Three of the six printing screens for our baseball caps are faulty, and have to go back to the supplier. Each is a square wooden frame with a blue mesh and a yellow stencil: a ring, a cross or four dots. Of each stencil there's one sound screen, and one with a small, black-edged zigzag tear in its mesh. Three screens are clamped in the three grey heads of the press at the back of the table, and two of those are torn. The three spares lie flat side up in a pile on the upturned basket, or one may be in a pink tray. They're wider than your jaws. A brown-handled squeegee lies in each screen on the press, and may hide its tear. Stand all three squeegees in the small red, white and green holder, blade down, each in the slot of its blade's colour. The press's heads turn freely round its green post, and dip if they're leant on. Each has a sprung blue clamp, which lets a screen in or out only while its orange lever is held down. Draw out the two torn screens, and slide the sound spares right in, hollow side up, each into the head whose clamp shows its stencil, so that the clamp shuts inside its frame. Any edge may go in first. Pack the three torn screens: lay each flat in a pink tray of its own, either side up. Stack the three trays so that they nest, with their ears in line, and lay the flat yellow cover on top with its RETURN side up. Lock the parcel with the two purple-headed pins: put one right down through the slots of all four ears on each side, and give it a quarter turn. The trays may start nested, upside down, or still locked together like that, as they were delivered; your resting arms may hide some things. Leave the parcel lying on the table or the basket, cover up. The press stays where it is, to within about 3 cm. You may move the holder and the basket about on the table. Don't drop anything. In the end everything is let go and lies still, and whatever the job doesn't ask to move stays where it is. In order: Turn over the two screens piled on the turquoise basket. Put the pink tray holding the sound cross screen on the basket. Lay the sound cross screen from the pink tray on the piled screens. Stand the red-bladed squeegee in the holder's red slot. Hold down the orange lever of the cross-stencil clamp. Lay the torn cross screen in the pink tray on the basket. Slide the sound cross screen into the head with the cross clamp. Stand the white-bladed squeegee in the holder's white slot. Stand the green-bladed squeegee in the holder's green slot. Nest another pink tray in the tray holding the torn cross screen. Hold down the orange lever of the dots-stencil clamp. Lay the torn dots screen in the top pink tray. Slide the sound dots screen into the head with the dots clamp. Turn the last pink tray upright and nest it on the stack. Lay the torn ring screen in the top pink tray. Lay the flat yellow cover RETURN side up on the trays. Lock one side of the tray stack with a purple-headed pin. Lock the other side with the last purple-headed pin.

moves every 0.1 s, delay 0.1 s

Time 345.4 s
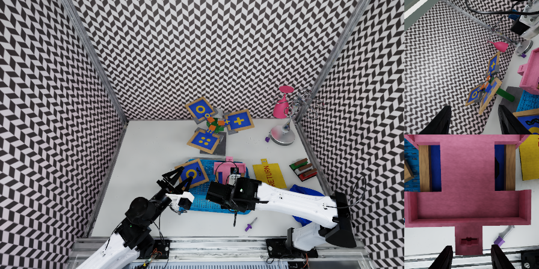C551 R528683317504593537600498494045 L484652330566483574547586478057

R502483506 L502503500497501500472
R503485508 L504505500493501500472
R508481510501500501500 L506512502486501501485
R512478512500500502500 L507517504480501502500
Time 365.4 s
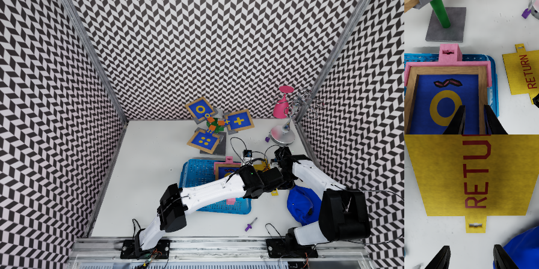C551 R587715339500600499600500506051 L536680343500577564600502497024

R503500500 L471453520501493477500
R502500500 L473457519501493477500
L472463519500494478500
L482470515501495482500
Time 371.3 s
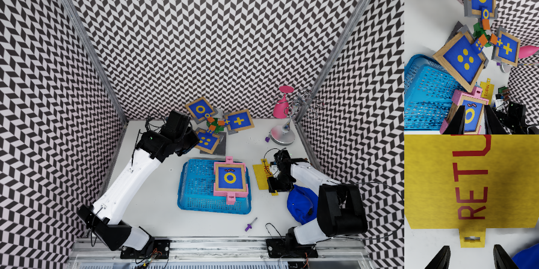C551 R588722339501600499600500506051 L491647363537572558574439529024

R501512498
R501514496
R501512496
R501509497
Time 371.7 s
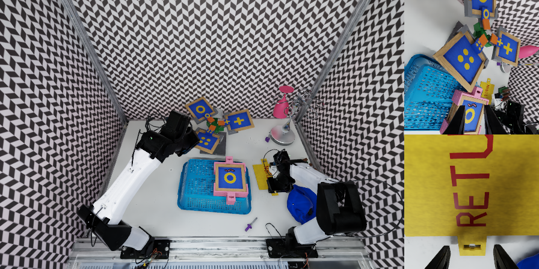C551 R588724339501600499600499506051 L491648363537573558574439529024

R501506498
R501505497
R501505496
R501505495
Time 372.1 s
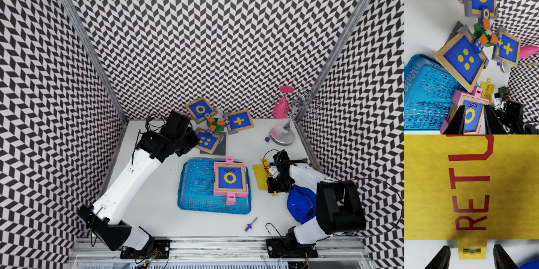C551 R588724339501600500600499506051 L491648363537573558574439529024

R501504496
R500503498
hold
hold
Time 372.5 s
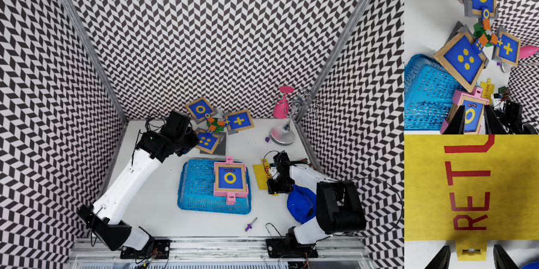C551 R588725338501600499600500506051 L491648363537573558574439529024

R500501498
R500501498
R500501497499500500460
R500501498499500500460
R501501498499500499467
R501501498499500499469
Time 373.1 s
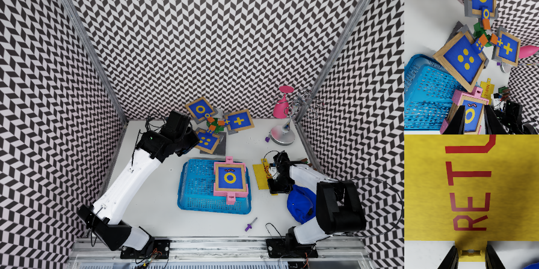C551 R588725339500600499600500506031 L491648363537573558574439529024

R501501498499500499469
R501501498499500499469
R501501498
R501501498
R501501498
R501501498
R501501498
R501501498
R501501498
R501501498
R500497499
R499493499
R496487502
R493481505
R491473510
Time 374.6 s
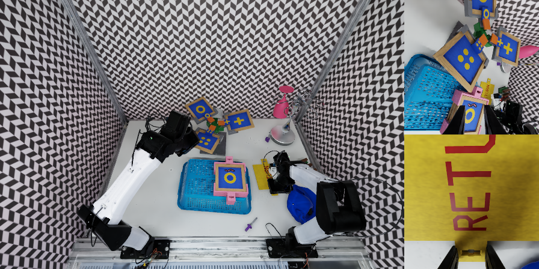C551 R588724338500600498600500506031 L491648363537573558574439529024

R489468514
R494458516500502499490
R499449516499503499490
R500438515499504499490
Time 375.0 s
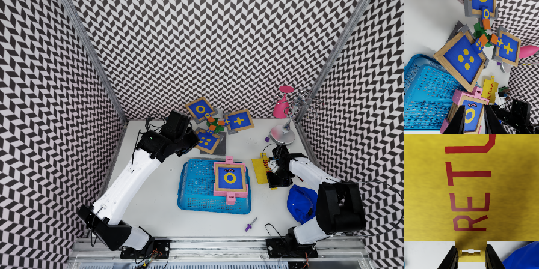C551 R586713345500600501600500506031 L491648362537573558574439529024

R500432511498504499490
R492430503496504500490
R485431496495504500490
R470439483494504500490
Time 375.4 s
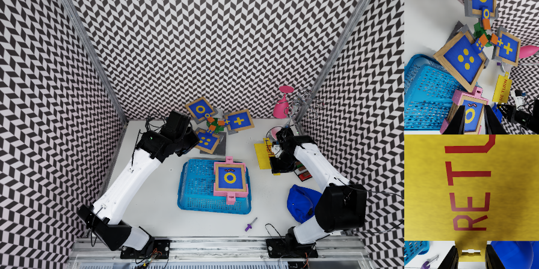C551 R585691353500600505600500503031 L491648362537573558574439529024

R458446474493504500490
R454463467493505500490
R459476467494507499490
R463485467495508499490
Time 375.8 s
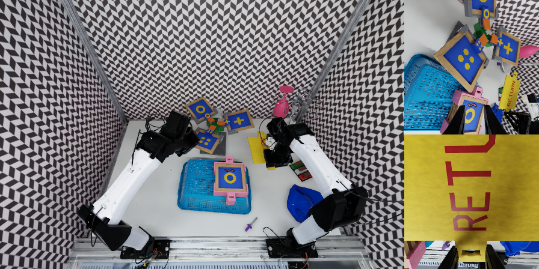C551 R570678347499600502600500504031 L491648362537573558574439529024

R475487477497507499490
R477487481500507500490
R478489484501507501490
R477491483502506501490
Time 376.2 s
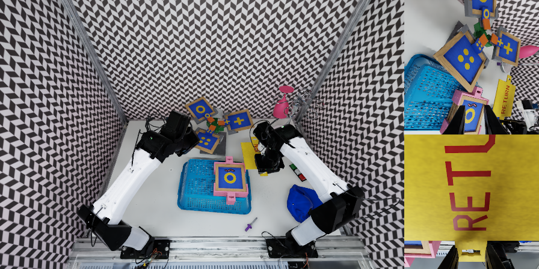C551 R562678341501600498600499500031 L491648362537573558574439529024

R478491483502504501490
R482491485502504501490
R488491488502504501490
R491493490502504501490
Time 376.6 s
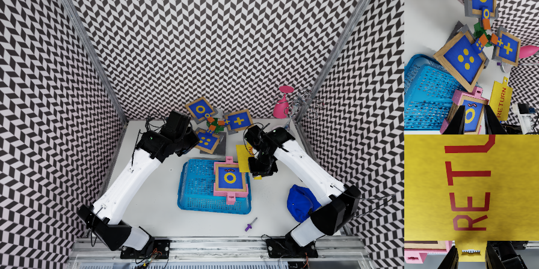C551 R555678337501600498600499499031 L491648362537573558574439529024

R493495491502503501490
R493496491502502501490
R493497491502502501490
R492496492503502502490
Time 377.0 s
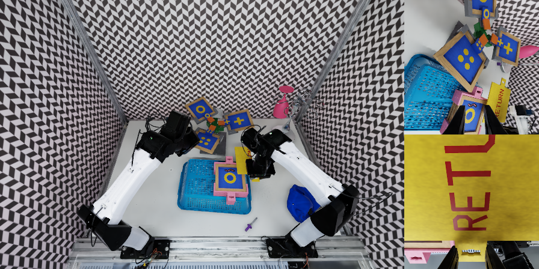C551 R553679335502600497600498497031 L491648362537573558574439529024

R493495493503502502490
R495493495504501502490
R496492496504501502490
R498492496503501502490
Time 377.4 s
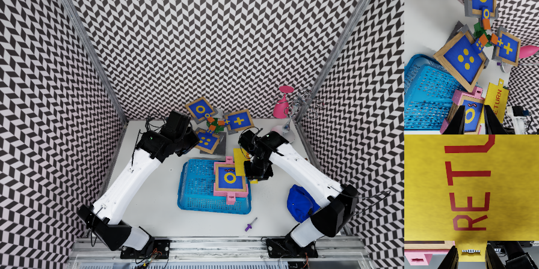C551 R552680334502600497600498497031 L491648362537573558574439529024

R498491496503501502490
R499491497503501502490
R499491497503501502490
R499492497
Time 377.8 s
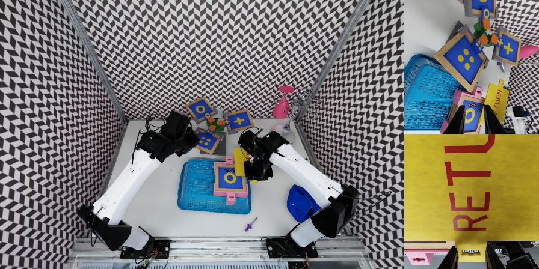C551 R552679334501600498600499496031 L491648362537573558574439529024

R499495498
R499498499
hold
hold
